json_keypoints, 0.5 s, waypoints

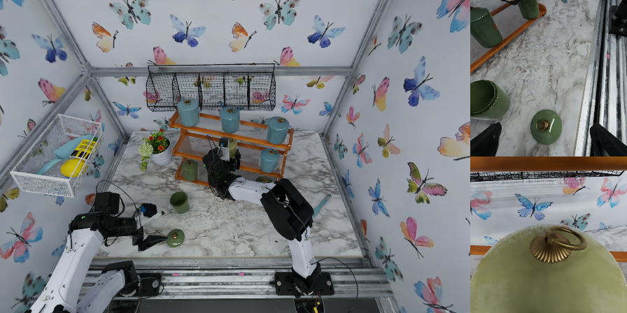R 463 -34 192, 96 -19 -19, -20 -98 0, 78. L 156 192 151, 25 -77 -59, -95 -31 1, 88. Camera -122 -59 872, 63 -1 -78, -1 -100 0
{"right": {"points": [347.9, -10.9, 215.5, 473.1, 14.2, 192.4, 453.7, -82.4, 192.5]}, "left": {"points": [126.3, 284.2, 222.5, 104.9, 175.3, 151.8, 207.8, 209.3, 151.2]}}

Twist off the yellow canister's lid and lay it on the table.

{"right": {"points": [299.4, -15.3, 251.2, 421.0, -2.2, 235.1, 413.8, -58.9, 236.1]}, "left": {"points": [126.2, 284.2, 222.6, 104.5, 175.2, 151.7, 208.2, 209.4, 151.4]}}
